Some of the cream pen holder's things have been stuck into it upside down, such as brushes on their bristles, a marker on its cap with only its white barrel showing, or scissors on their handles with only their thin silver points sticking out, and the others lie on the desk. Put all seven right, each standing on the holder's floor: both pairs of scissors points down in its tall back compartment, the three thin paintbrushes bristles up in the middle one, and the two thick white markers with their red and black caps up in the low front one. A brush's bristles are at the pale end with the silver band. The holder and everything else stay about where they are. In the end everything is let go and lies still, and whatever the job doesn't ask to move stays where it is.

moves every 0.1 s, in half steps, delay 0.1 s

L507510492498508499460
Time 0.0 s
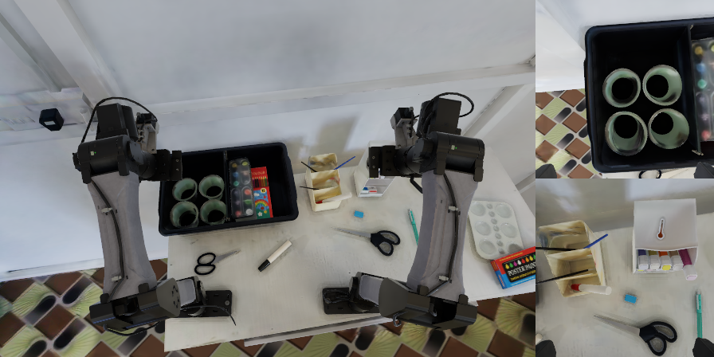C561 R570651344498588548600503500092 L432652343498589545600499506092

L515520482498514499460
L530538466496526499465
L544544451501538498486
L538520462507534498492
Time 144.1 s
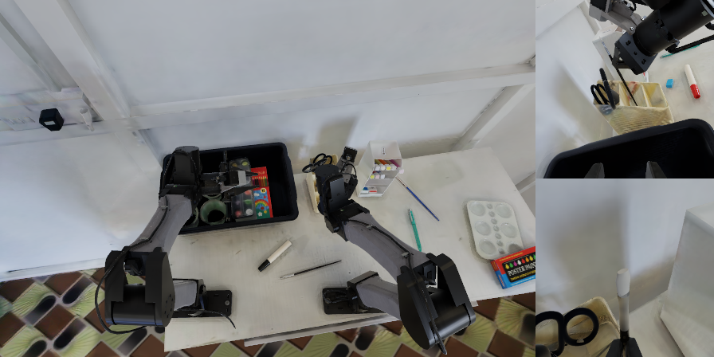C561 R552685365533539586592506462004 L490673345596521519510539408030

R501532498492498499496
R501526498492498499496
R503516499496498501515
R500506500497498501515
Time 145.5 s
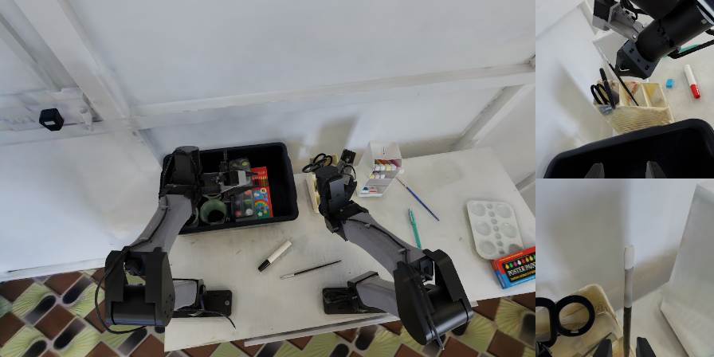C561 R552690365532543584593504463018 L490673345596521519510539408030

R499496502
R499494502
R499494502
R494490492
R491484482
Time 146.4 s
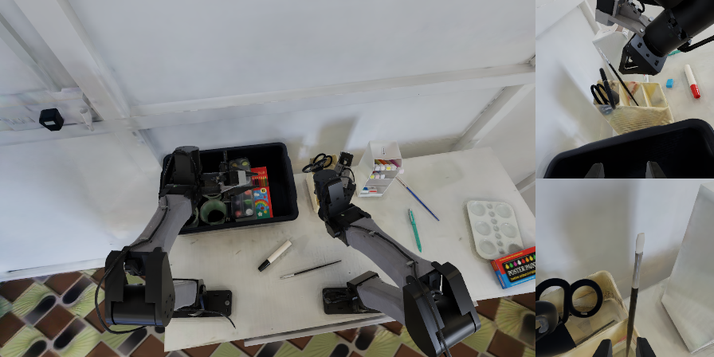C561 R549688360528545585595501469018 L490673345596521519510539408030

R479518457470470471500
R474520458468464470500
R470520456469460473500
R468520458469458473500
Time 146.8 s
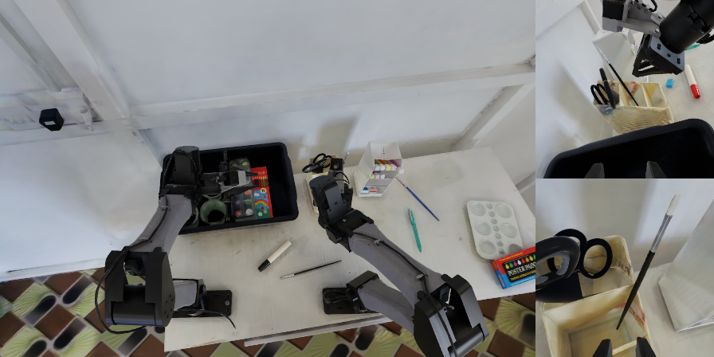C561 R547690353523554581597485483018 L490673345596521519510539408030

R468520456468456475500
R468520456468454475500
R470520452470454475500
R468520451470454475500
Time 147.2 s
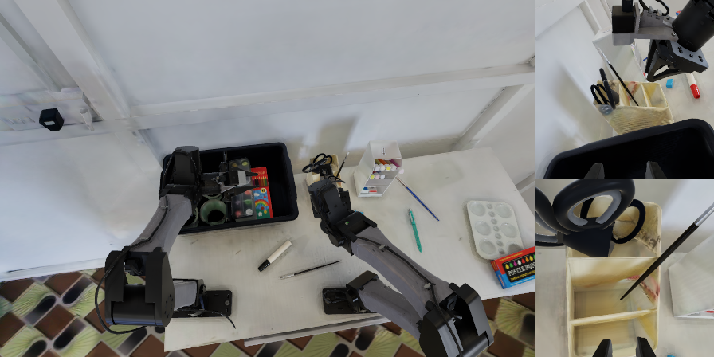C561 R543694347514564576596472506018 L490673345596521519510539408030

R469520449470452477500
R471520448470452477500
R474518445472452478500
R475520443472452478500
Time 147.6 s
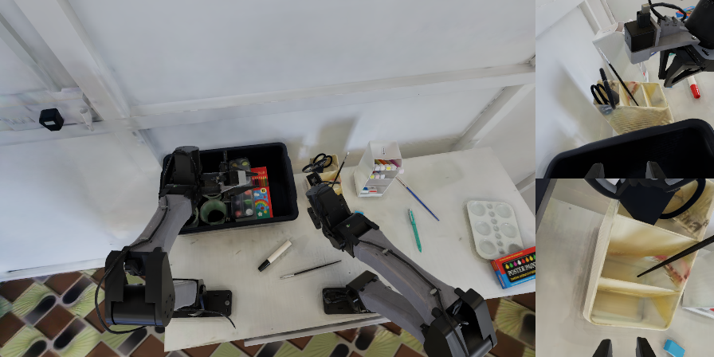C561 R540697341507573568588464531018 L490673345596521519510539408030

R475520441471452480500
R476518439471452480500
R477518437471450480500
R477518435471450480500
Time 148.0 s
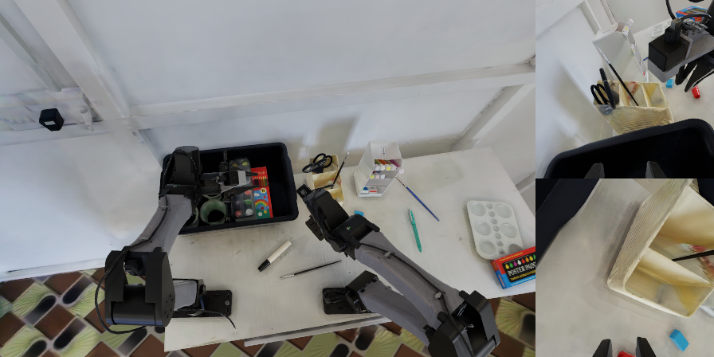C561 R537700333501582558574461554018 L490673345596521519510539408030

R480518434471452480513
R480518434472452478513
R482520433472452478507
R484522434470454475500
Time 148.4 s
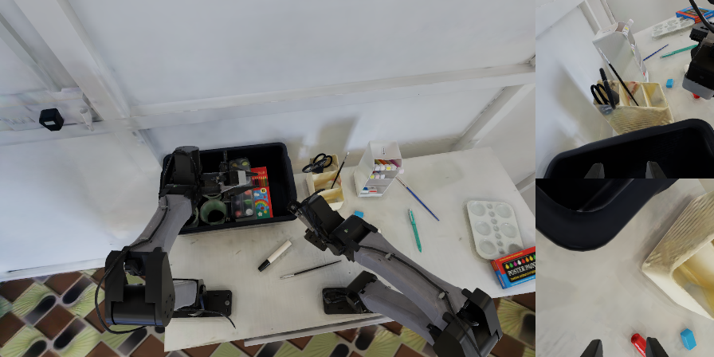C561 R533702325496588547555462574030 L490673345596521519510539408030

R487526432468454475500
R487526432468454475500
R487526432468454475500
R488526430468454475500
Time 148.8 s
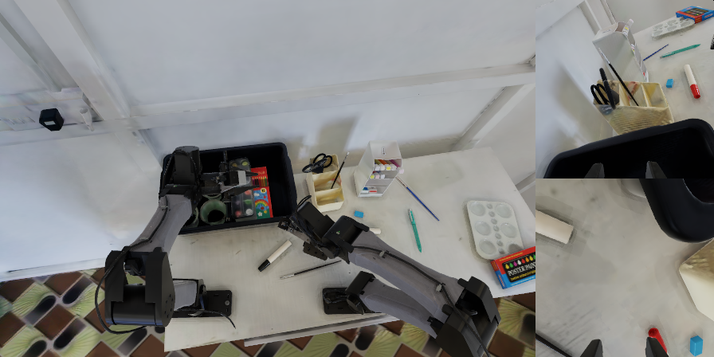C561 R531705316497593535532467589030 L490673345596521519510539408030

R489526431468454475500
R494526430468456475500
R495524433469456473500
R496522437471460473500
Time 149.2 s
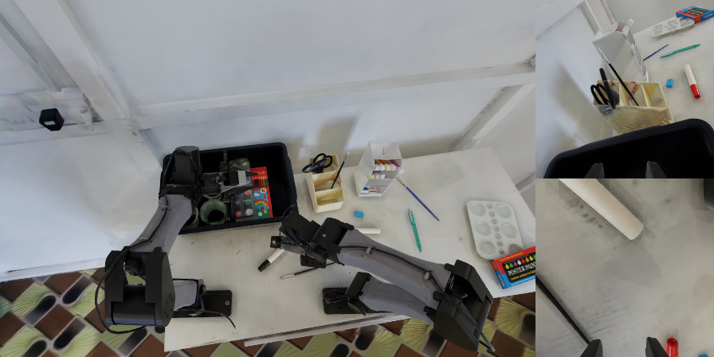C561 R527709308501597523508477597030 L490673345596521519510539408030

R500518449475470479500
R505514455477474480500
R507514460479476480500
R506514462481478481500
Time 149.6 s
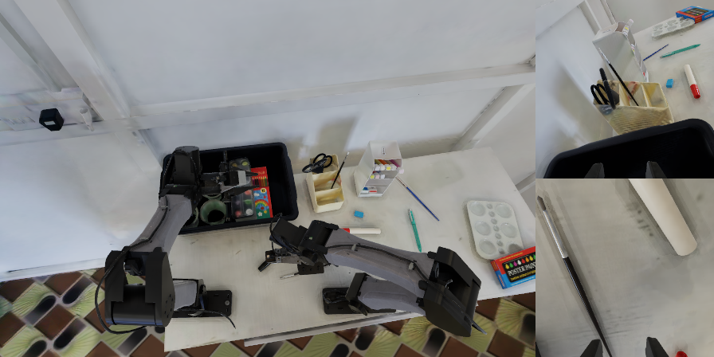C561 R525711303506599515491485598030 L490673345596521519510539408030

R508512463481480481500
R509510467484484484500
R509508467484484484500
R511510468483484482500
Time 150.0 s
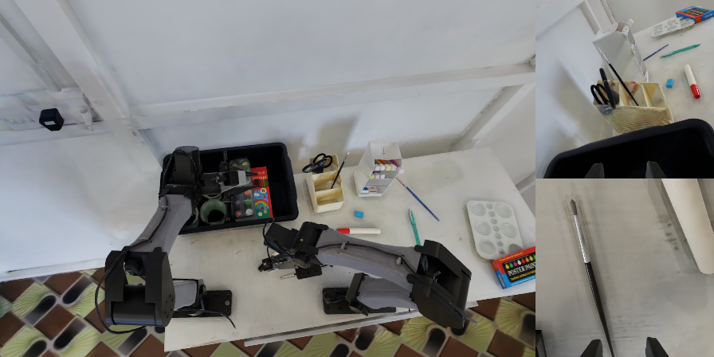C561 R524713300509599511481491598030 L490673345596521519510539408030

R511510468483484482500
R514508471487488483500
R517504476488492485500
R518502479489494488500
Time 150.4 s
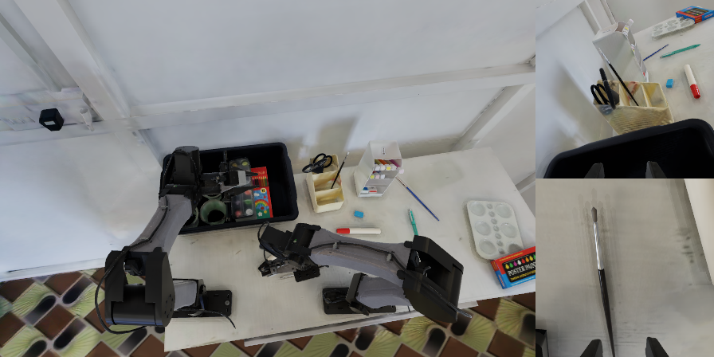C561 R523714299512599509475494597030 L490673345596521519510539408030

R519502481491496489500
R519502481491496489500
R519502481491498489500
R516502482493498489500
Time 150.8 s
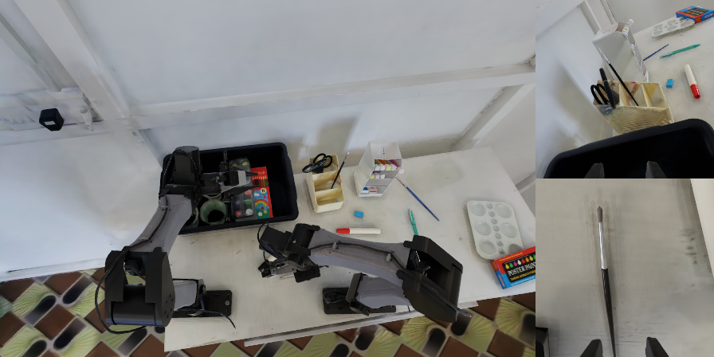C561 R523714298513599508474496596030 L490673345596521519510539408030

R513502487494498492500
R507500492
R503500497
hold
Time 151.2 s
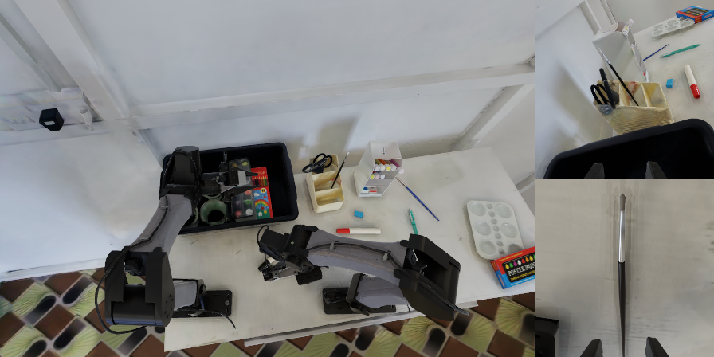C561 R525714296517598505473500596030 L490673345596521519510539408030

hold
hold
R496516499
R492530497
R492542497
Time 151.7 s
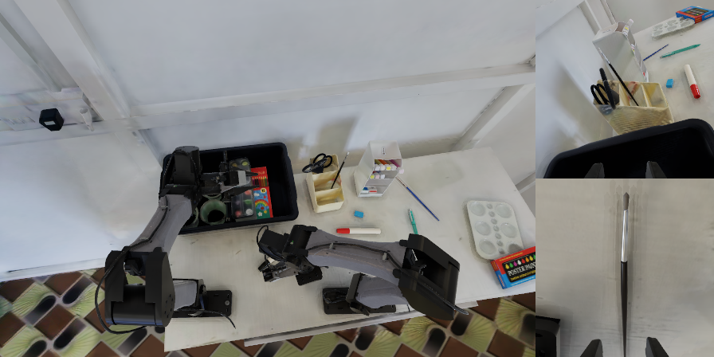C561 R525715296518598505472501596030 L490673345596521519510539408030

R492546497
R496544499501504504500
R494538500503504505500
R496536501503504505500
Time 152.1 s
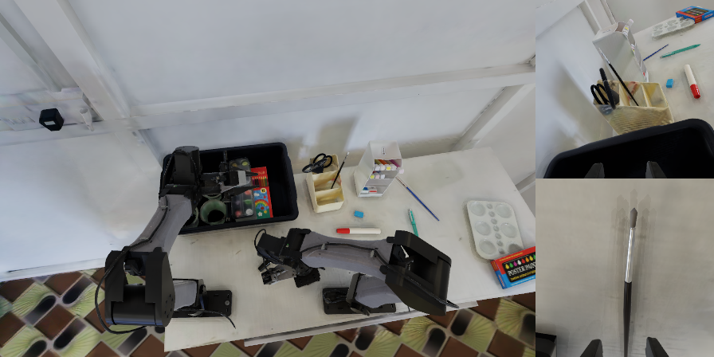C561 R524719295519598504471502596030 L490673345596521519510539408030

R497534501503504505500
R500534500503504503500
R500532500503504503500
R500530500
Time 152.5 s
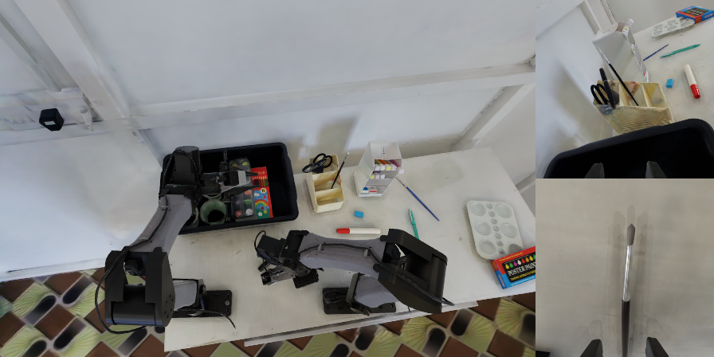C561 R524722295518598504471501596030 L490673345596521519510539408030

R502524501
R502518501
R502516501
R504514501
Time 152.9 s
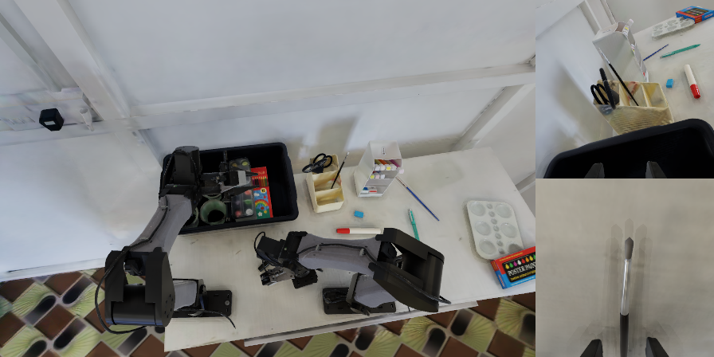C561 R523724295518598505471501596030 L490673345596521519510539408030

R506514500
R504512499
R504508501
R504508501
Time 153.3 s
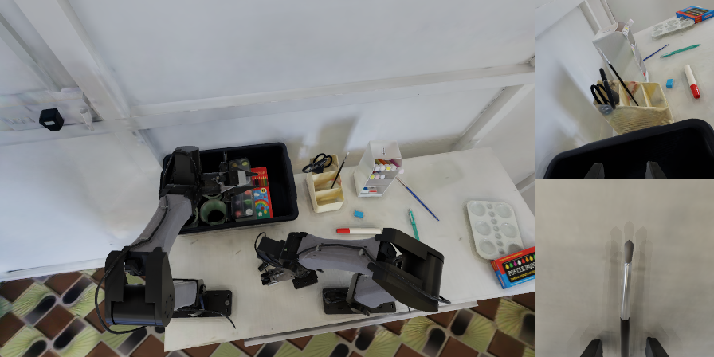C561 R524725295518598505472500596030 L490673345596521519510539408030

R504506501
R504504501
R504504501500502500469
R504504501500502500469
R505504497498502499488
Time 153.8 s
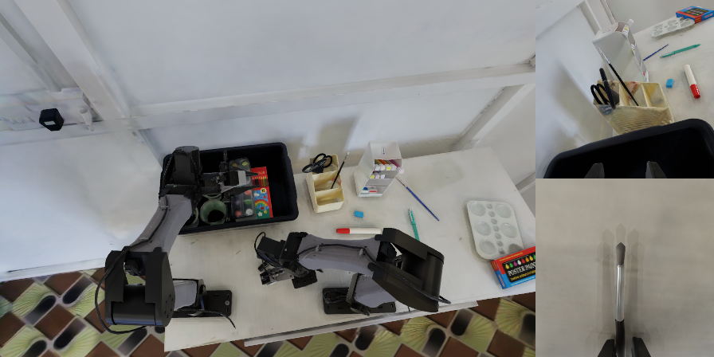C561 R523725296517598506473499596009 L490673345596521519510539408030

R506504496498500499495
R508504496498500499495
R508504496498500499495
R506504496
R506504494
R506504494
R508504496
R508504496
R508504496
R506504494
R506504494
R506496496
R506486496
R503456503498506506495
R501426511498512512495
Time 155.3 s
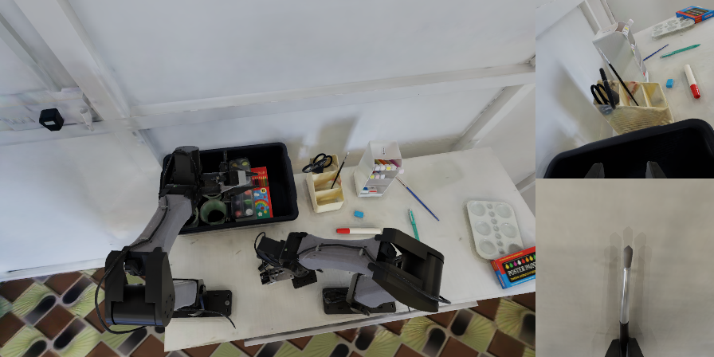C561 R523725296517598506473499596005 L490673345596521519510539408030

R496410526502520524495
R490408541506528534495
R496420543507530536495
R500428544507530536495
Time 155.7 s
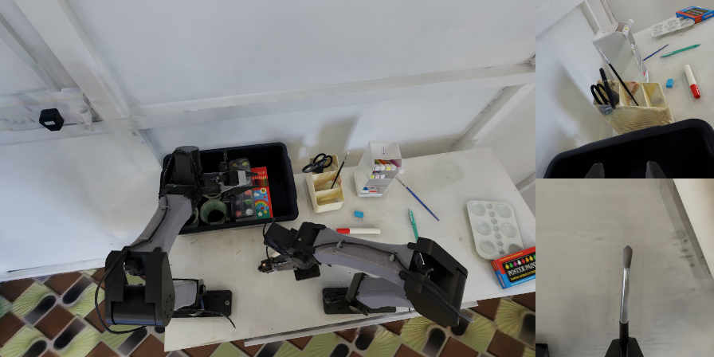C561 R523715300505600506485495599005 L490673345596521519510539408030

R497430547511528537495
R494428551516526541495
R493426552519524542495
R494424557523524544495
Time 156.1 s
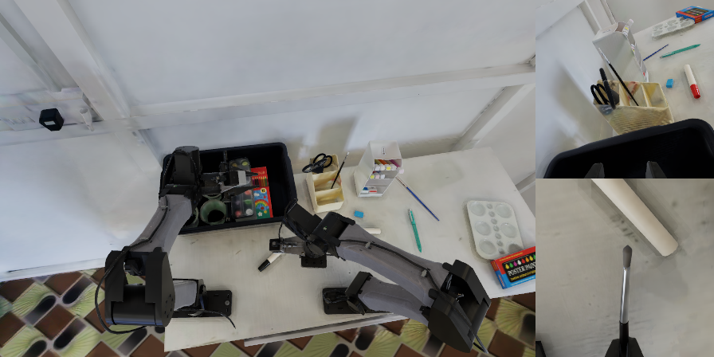C561 R525708306490599511506490599005 L490673345596521519510539408030

R494422561526524542495
R496422562528524543495
R495418566532522544495
R493412571535522546495
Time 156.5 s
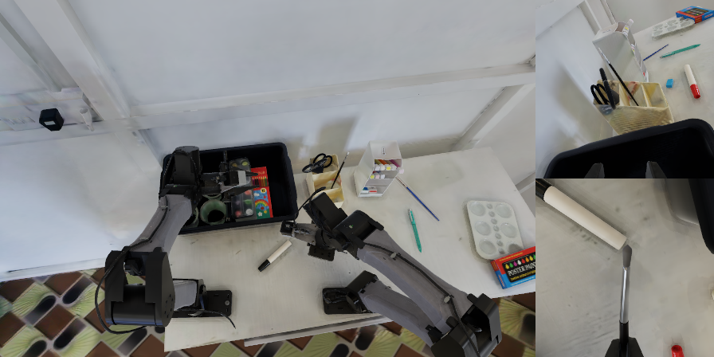C561 R528701312477595521526486596005 L490673345596521519510539408030

R492408573537520546495
R491404577539520547495
R489400583540518549495
R486396590544516551495
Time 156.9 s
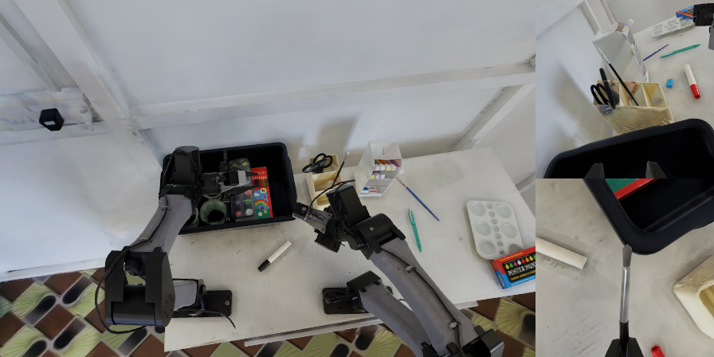C561 R531694321465587535544483588005 L490673345596521519510539408030

R485392596543514553495
R483388600545512553495
R489384602548514552495
R493384603548514552495
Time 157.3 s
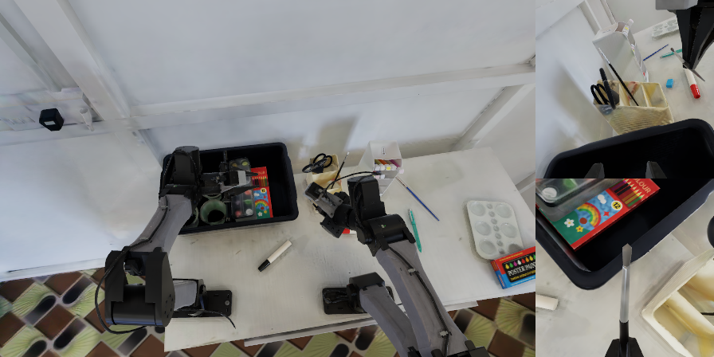C561 R532685332453573550559484579005 L490673345596521519510539408030

R499384603546516551495
R505388603544518551495
R510390601542518550495
R515390600542518552495
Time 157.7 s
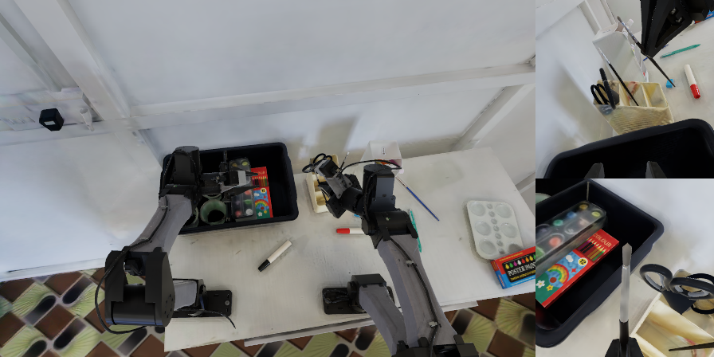C561 R533676345445554564571489570005 L490673345596521519510539408030

R512398578539512541495
R506410557534506530495
R502422537529502520495
R504432531527502515495
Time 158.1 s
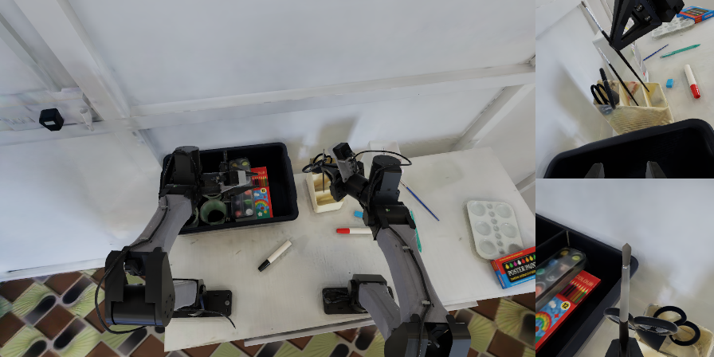C561 R535669355442538572578498563005 L490673345596521519510539408030

R507440530525502515495
R506446525522502510495
R504452518521502507495
R502454513520500503495
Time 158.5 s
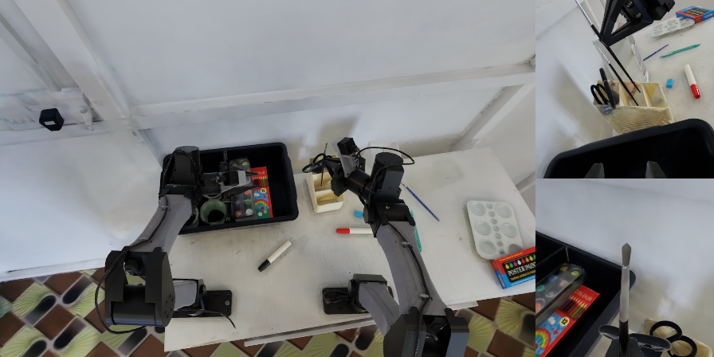C561 R535667358441533574578501562005 L490673345596521519510539408030

R502456511521500501495
R503458509519500500495
R503458509519500500495
R504462508517500499495
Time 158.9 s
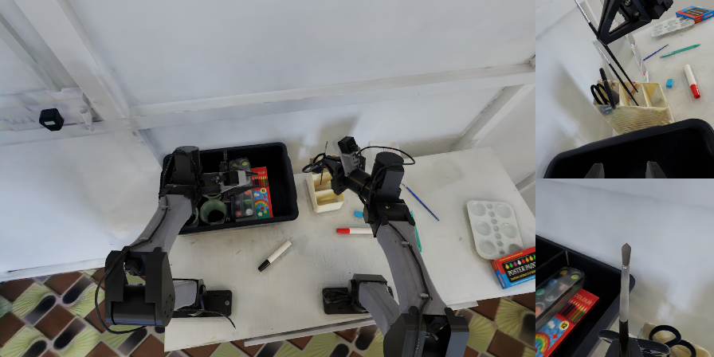C561 R535665359441531574578501562005 L490673345596521519510539408030

R504466508515502501495
R503474505511502499495
R501480503508500501495
R502486501
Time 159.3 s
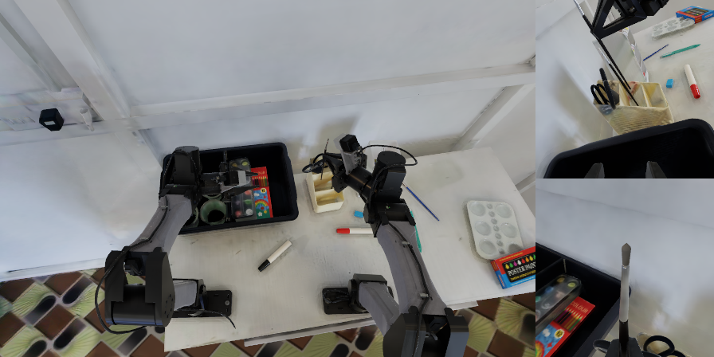C561 R535663360441527576579498562005 L490673345596521519510539408030

R501488498
R501492498
R501494498
hold
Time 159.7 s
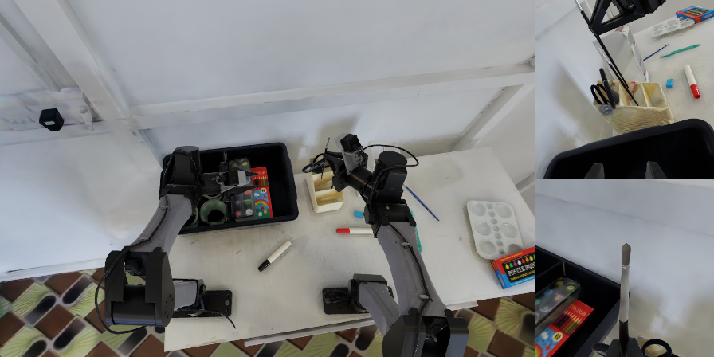C561 R536661360441526576579497562005 L490673345596521519510539408030

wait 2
R499510502496500499495
R499522502494500498495
R501548503498500499495
R501572503503500499495
R499598502
R499604502
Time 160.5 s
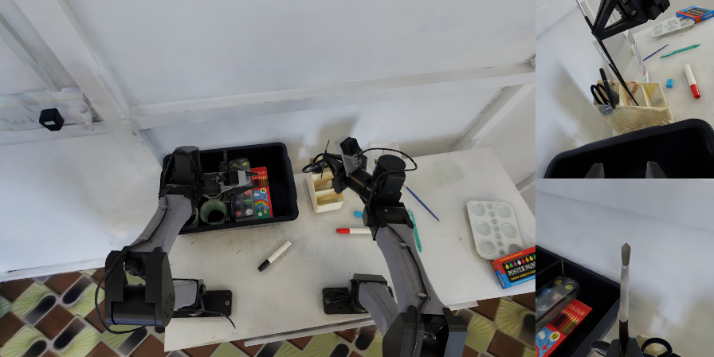C561 R536666359441524577579496562005 L490673345596521519510539408030

R501594504
R501580504
R499562502
R499552502501500498495
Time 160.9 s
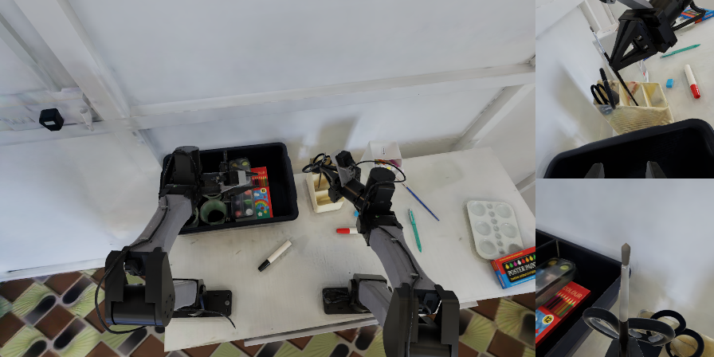C561 R536679360441526576579497562005 L490673345596521519510539408030

R498548499499498497495
R497554497
R496556492492498497495
R497552491492500497495
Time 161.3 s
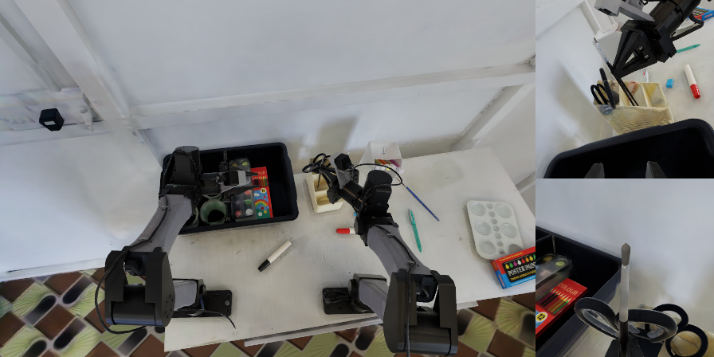C561 R536683361441525577579496562005 L490673345596521519510539408030

R497546491492500497495
R495548490492500497495
R492552491492500497495
R492554491492500497495
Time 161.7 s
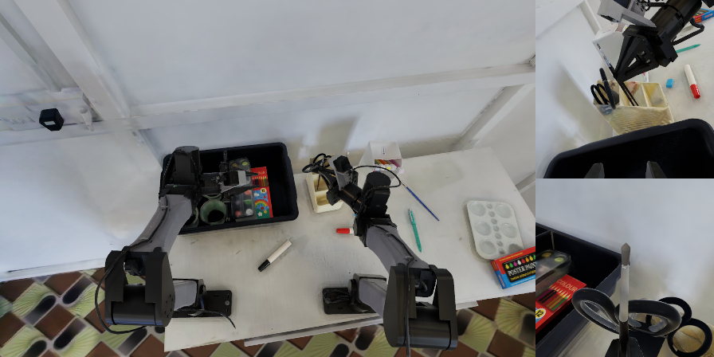C561 R536685361441525577579496562005 L490673345596521519510539408030

R497548491492500497495
R497540491492500497495
R497532491495500496495
R497534491492500497495
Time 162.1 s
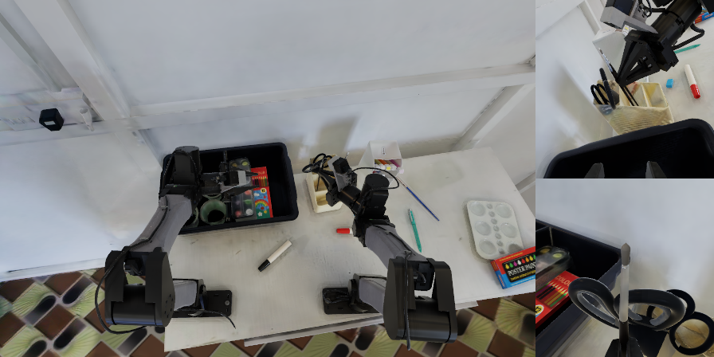C561 R536687361441525577579497562005 L490673345596521519510539408030

R497536491492500497495
R497536491491500497495
R497532491492500497495
R497520495497500497515
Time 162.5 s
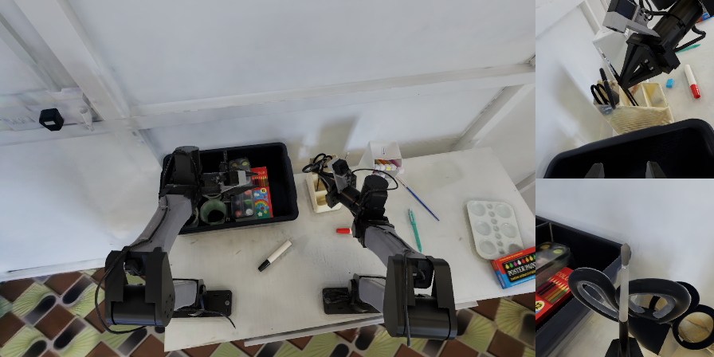C561 R536690360441526576579498562005 L490673345596521519510539408030

R499512497499502497515
R500504500499502497512
hold
hold
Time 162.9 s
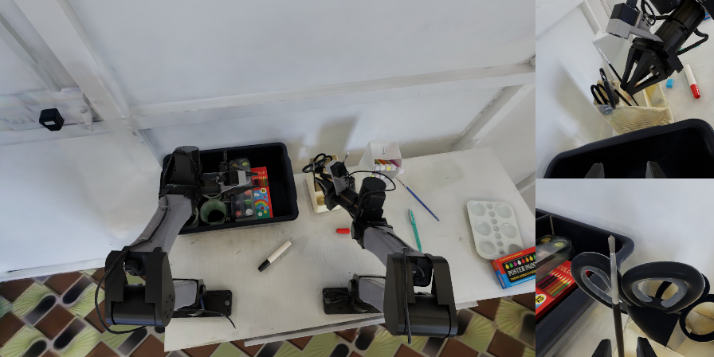C561 R535692360441528576579498562019 L490673345596521519510539408030

hold
hold
hold
hold
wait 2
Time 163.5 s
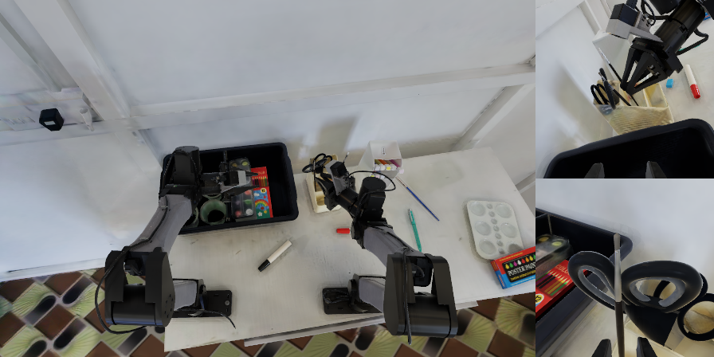C561 R535692360442528576579498561019 L490673345596521519510539408030

hold
hold
hold
hold
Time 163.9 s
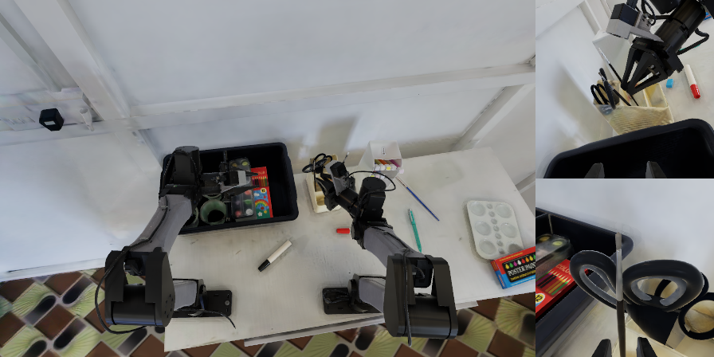C561 R535692360442529576579498561019 L490673345596521519510539408030

R501496503
R501496503
R501496503
R499496502
R499496502
R501496503
R499496502
R499496502
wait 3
R509496492
R516492482
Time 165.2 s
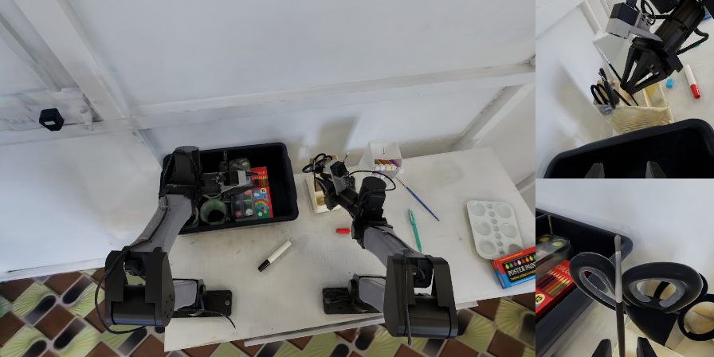C561 R535692360442529576579498561019 L490673345596521519510539408030

R539494473495502496500
R556502466489504494500
R570520467475506492500
R573530470466506493500
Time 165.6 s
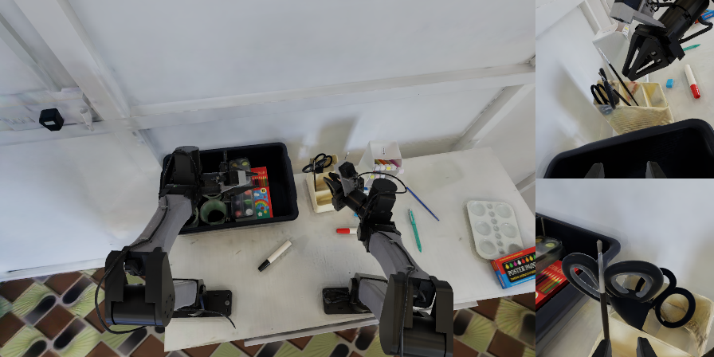C561 R543688358446529579581495558019 L490673345596521519510539408030

R576532469460506495500
R572534461457506496500
R568528453456504500500
R564526448455504502500
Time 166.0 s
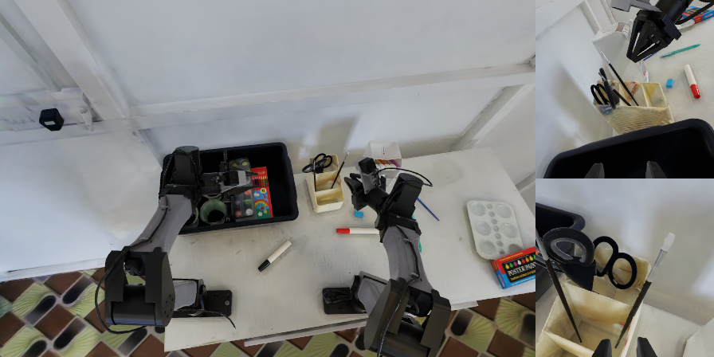C561 R558687356456542579586496550019 L490673345596521519510539408030

R536530455463500504500
R532528454463500504500
R540522456463500504500
R551512462467504504500
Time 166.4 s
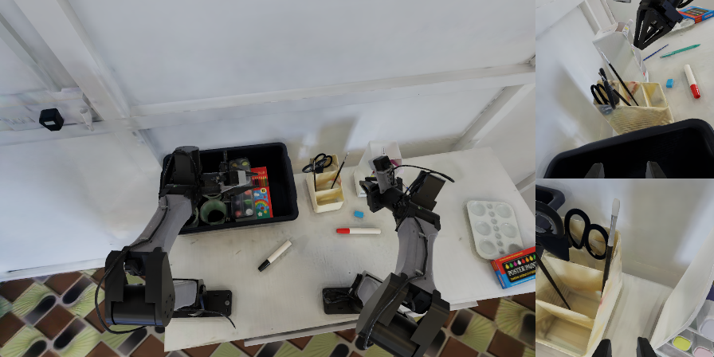C561 R568686352461554575589499546019 L490673345596521519510539408030

R558510471468504500500
R558518471467504497500
R571518477466506495500
R548520476471504499500
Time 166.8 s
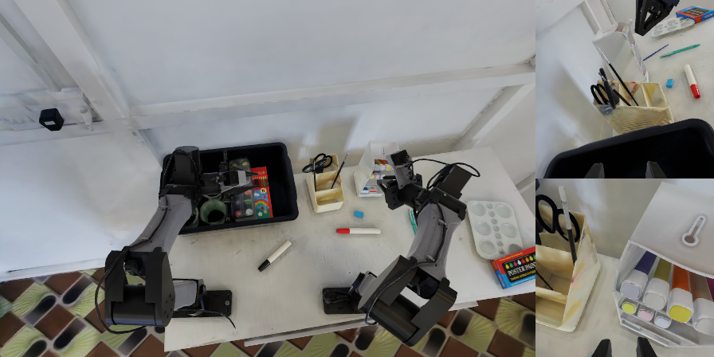C561 R580683351467562571591499542019 L490673345596521519510539408030

R549528481469504498513
R554534482466504499513
R575534489463508498507
R557532488470508501500
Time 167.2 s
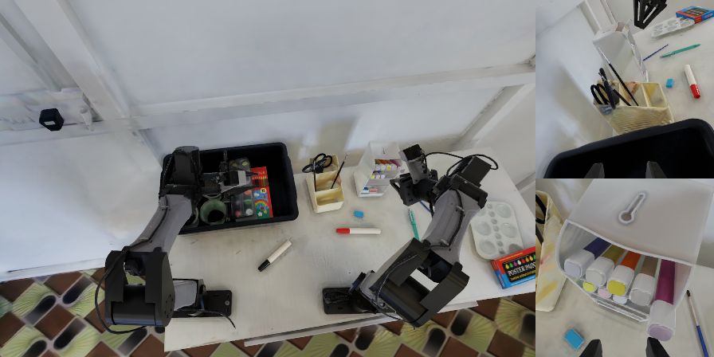C561 R591682352474571565592498540031 L490673345596521519510539408030

R551542487465506499500
R552554490458506499500
R553554493460506501500
R551568494452504499500
